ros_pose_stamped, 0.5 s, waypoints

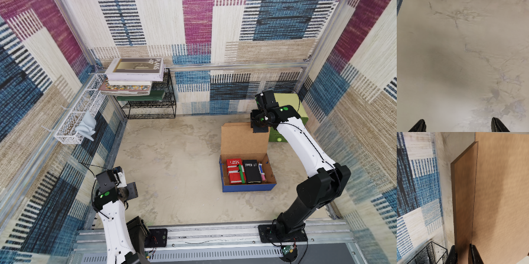R 427 -220 270, 58 3 -81, -81 0 -58, 14. L 178 388 104, 43 14 -89, 30 -95 0, 61. Camera -109 46 883, 63 0 -78, -3 -100 -3
right_pose: {position: {x: 0.4265, y: -0.2196, z: 0.2695}, orientation: {x: -0.675, y: 0.671, z: -0.207, w: 0.227}}
right_gripper: {position: 0.0136}
left_pose: {position: {x: 0.1783, y: 0.3877, z: 0.1045}, orientation: {x: -0.961, y: -0.148, z: -0.230, w: 0.036}}
left_gripper: {position: 0.0608}

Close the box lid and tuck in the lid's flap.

right_pose: {position: {x: 0.4225, y: -0.2221, z: 0.2629}, orientation: {x: -0.673, y: 0.673, z: -0.211, w: 0.224}}
right_gripper: {position: 0.0040}
left_pose: {position: {x: 0.1782, y: 0.3877, z: 0.1043}, orientation: {x: -0.961, y: -0.148, z: -0.230, w: 0.036}}
left_gripper: {position: 0.0603}
